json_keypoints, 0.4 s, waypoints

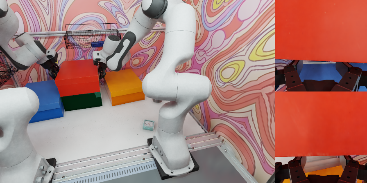R 597 -23 179, 42 33 -85, 89 2 45, 59. L 619 248 182, 23 -36 -90, -97 -3 -24, 60. Camera -460 -37 644, 83 -21 -52, -25 -97 0
{"right": {"points": [546.7, -62.6, 280.0, 561.6, -23.6, 160.7, 632.2, -21.8, 196.4]}, "left": {"points": [591.3, 291.8, 289.8, 580.6, 247.0, 172.0, 657.9, 249.2, 191.1]}}

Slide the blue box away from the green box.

{"right": {"points": [524.0, -87.2, 281.8, 555.2, -49.1, 171.7, 578.7, -52.7, 179.9]}, "left": {"points": [607.2, 301.4, 295.4, 618.0, 267.8, 180.1, 642.3, 264.9, 185.9]}}
